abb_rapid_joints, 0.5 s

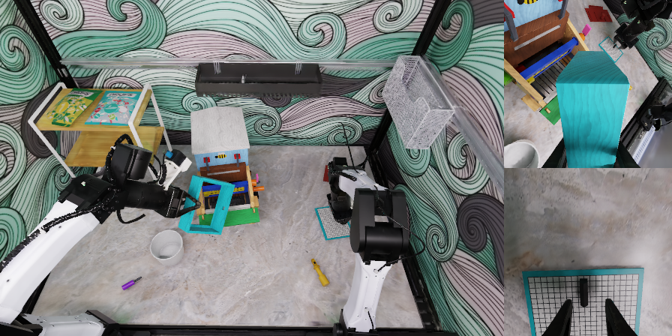R joints -2 118 81 -51 15 78, 382 -365 31, 3 -26 -97, -99 -16 1, 31. L joints -24 75 78 -53 29 -5, 270 89 287, 31 -67 -67, -59 -70 41, 39. Camera -124 -68 885, 65 1 -76, 1 -100 0
T_ROB_R: MoveAbsJ [-2.3,118.4,81.2,-51.4,15.0,77.9], vmax, fine, tool0;
T_ROB_R: g_MoveTo 31.3;
T_ROB_L: MoveAbsJ [-24.0,75.2,77.7,-52.8,28.6,-5.0], vmax, fine, tool0;
T_ROB_L: g_MoveTo 38.8;

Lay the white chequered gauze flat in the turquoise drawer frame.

T_ROB_R: MoveAbsJ [-2.8,119.8,80.1,-47.8,14.8,76.3], vmax, fine, tool0;
T_ROB_R: g_MoveTo 31.9;
T_ROB_L: g_MoveTo 0.0;
